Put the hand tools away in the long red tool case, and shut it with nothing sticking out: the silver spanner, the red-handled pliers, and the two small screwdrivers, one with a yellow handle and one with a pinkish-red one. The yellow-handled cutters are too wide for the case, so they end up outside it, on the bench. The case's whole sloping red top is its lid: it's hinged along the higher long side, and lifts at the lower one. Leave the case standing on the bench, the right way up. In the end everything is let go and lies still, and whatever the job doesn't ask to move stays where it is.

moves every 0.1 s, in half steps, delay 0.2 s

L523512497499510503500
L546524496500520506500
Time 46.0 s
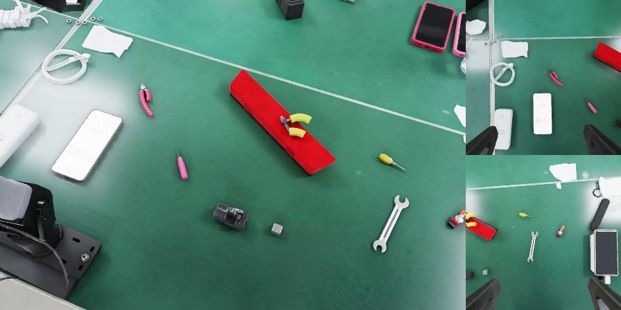C560 R588598309517589543591502459092 L433595373518586547593501463092

L588546494501536513500
L618558493502548516500
L632560496505554517495
L635562503507556517495
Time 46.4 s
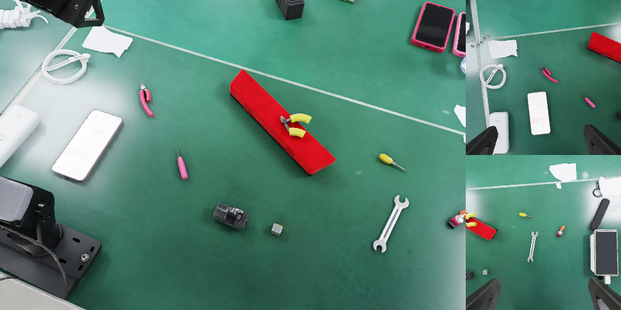C560 R588598309517589543591502459092 L445603370522589540584503446092

L635566508508556519494
L639568506509558518500
L640566505509560518500
L642566503509560518500
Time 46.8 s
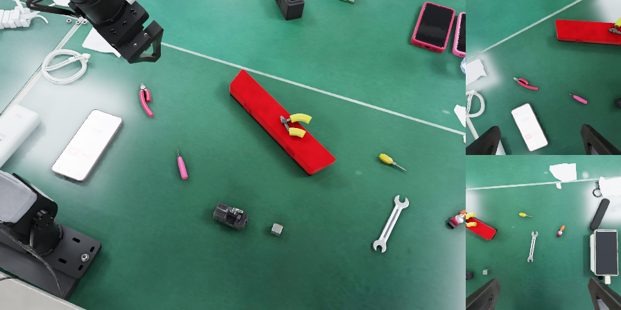C560 R588598309517589543591502459092 L467615368525592531563509423085

L643566502508562519500
L648558502509564516500
L651548505509566511494
L652546503509566511494
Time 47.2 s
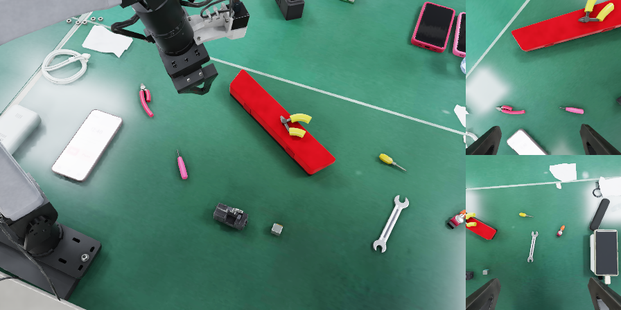C560 R588598309517589543591502459092 L489630366521595521533513407085

L651550499507566512500
L650556493506568515500
L640558488504568516500
L627558483502566521500
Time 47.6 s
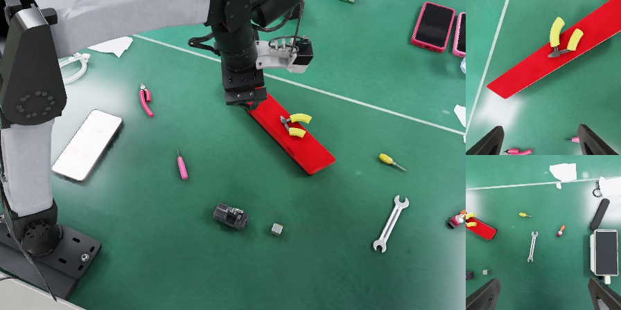C560 R588598309517589543591502459092 L515641367522596516501517401079

L587548480498554522500
L551538477496542521500
L503524475494526522500
L482510477494516517500
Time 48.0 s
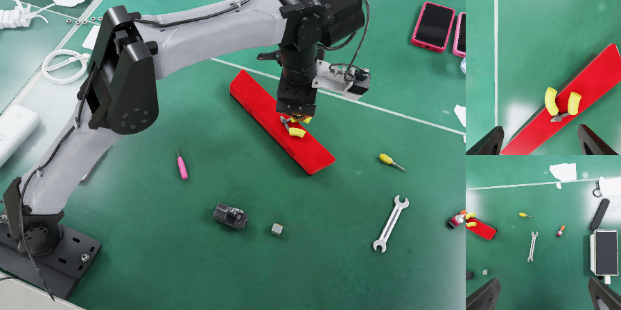C560 R588598309517589543591502459092 L537649368523596514474520406079

L476504478493510516500
L481504480494508511500
L486502482495506509500
L487506484497506508500
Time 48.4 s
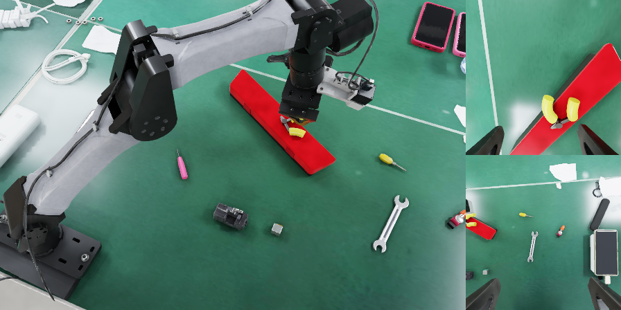C560 R588598309517589543591502459092 L536650367520597512468518407079

L490504485496504506500
L493504488498502505500
L494502491
L496502495
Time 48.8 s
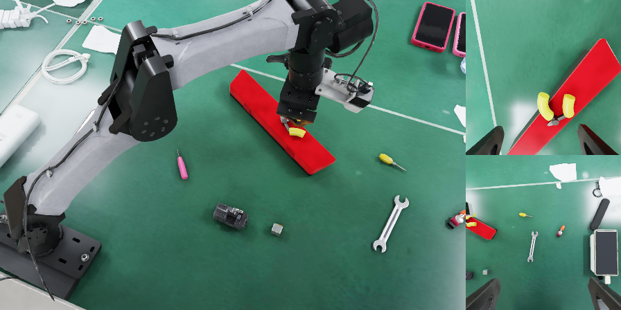C560 R588598309517589543591502459092 L535650365517598511466516407079

hold
hold
hold
L507514501501500497500
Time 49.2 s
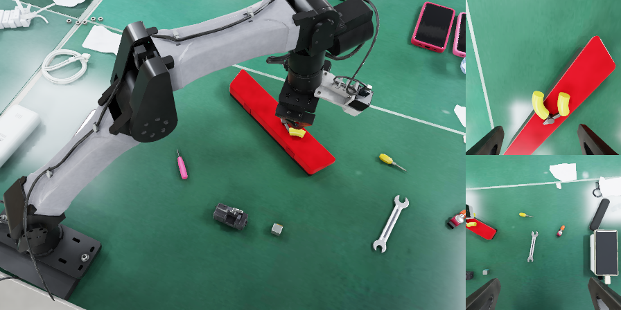C560 R588598309517589543591502459092 L535650365516598510466515407079

L512528502500500496500
L513544499
L522542500503500490500
L525526503505500485500
L528506506506500483500
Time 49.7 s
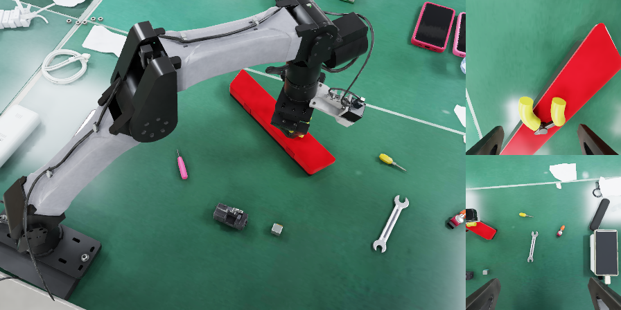C560 R588598309517589543591502459092 L532661363509599507465510407079

L525488507505500485500
L519492505503498490500
L519490505503498490500
L519490505503498490500
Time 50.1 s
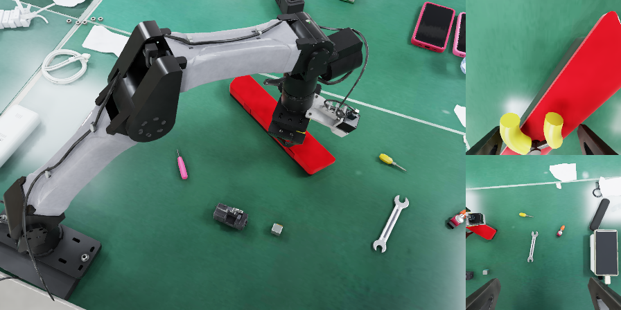C560 R588598309517589543591502459092 L532664362510599507464510407079

L519490505503500490500
L519490505503500490500
L519490505503500490500
L519490505503498490500
L519490505503500490500
L517490506503500490500
L517492506501500493500
L517492506501500493500
L517490504501500493500
hold
L484508493497498508500
L482508492497498508500
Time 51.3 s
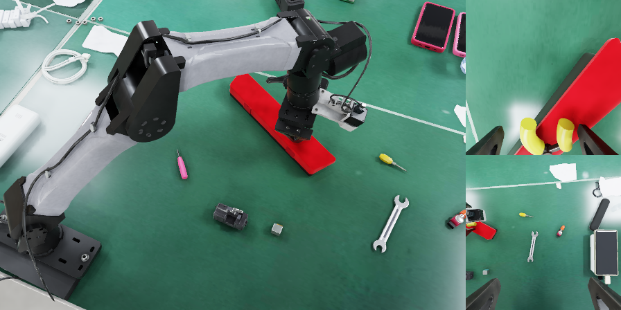C560 R588598309517589543591502459092 L536661364517598509465515408079

L482508492497498508500
L483508494497498508482
L484508493497498508482
L485508495499498507460
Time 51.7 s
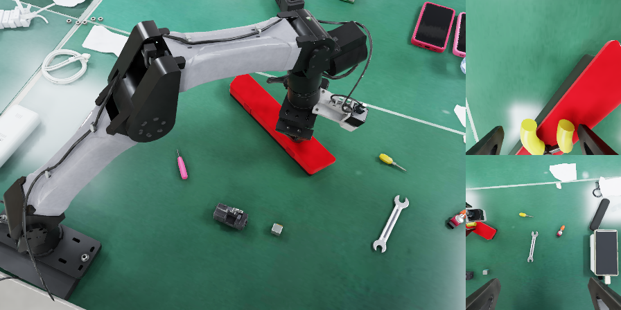C560 R588598309517589543591502459092 L536661364517598509465515408071

L488506498498500505460
L489492500500500504460
L489478500500500504460
R489518509504492498500 L476448504500504504460
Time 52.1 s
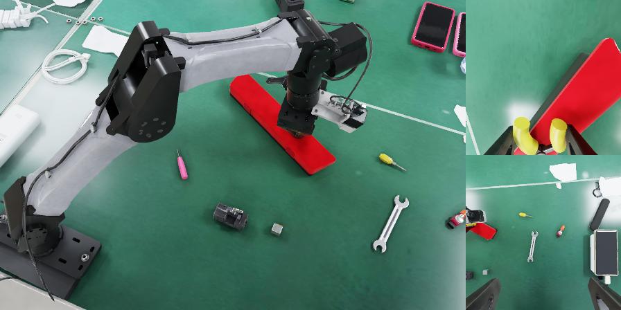C560 R588598309517589543591502459092 L535662363515599508465513407053

R474536517509486494500 L464420508500506504490
R457556543523472486500 L421430517499512507490
R446552569542460476500 L382442522497518508490
R445540592558454468495 L349456533497520508490
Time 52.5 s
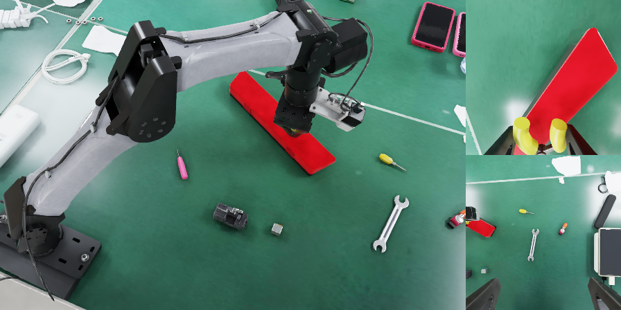C560 R585607310514590541593503463092 L531657361511599506463509408053

R445528609567450464495 L353456547500522500490
R443512620574450463495 L373472549503524492490
R443500625578450464500 L384494545503528492490
R435498615577450466500 L399528539501528493490
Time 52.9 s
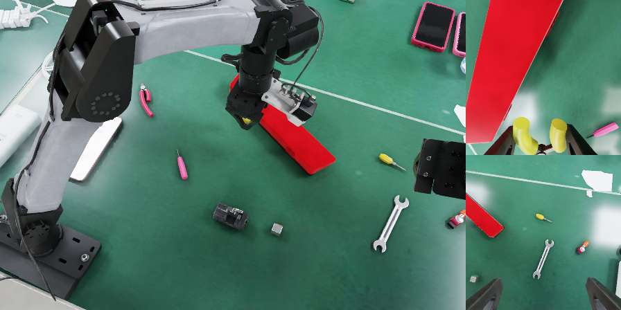C560 R573623319510580560599497486087 L503655365499600499458499409053

R428498605575450467500 L410554539502526495490
R421506593570450469500 L443560534505524491490
R418512585566450471500 L472554531508520488490
R421546567547452477500 L501532530511516485490
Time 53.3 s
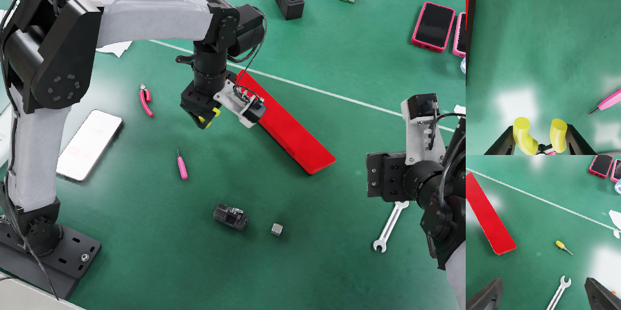C560 R562636331501563578599487510086 L484666367494600494452492413053

R422580547527454481500 L514520529511512485490
R437578526514462486500 L512510525510508487490
R450568514506470489500 L508510520507506491490
R472520516512480493500 L502506514504504494490
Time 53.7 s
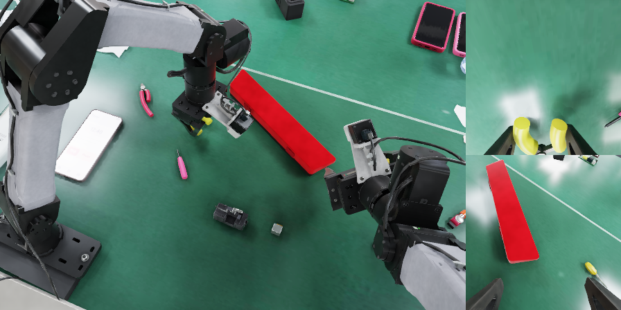C560 R550656335487560579593480531086 L484671369498600497447496415053

R482490518516488496500 L501502513504504494490
R490474517516492498500 L498502512502504495490
R488476513514492498500 L497502510
R489482509510492498500 L497500510
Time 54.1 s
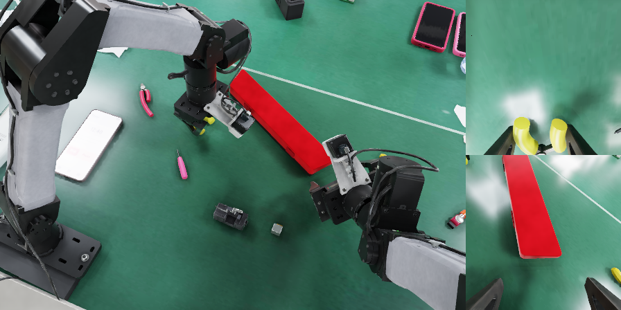C560 R548661335484560578591477536086 L485672370499600498447498415053

R490484508508494499500 L497498510
R491488506506494500500 L497498508
R493490505504496500500 L499498507
R496494502 L499498507
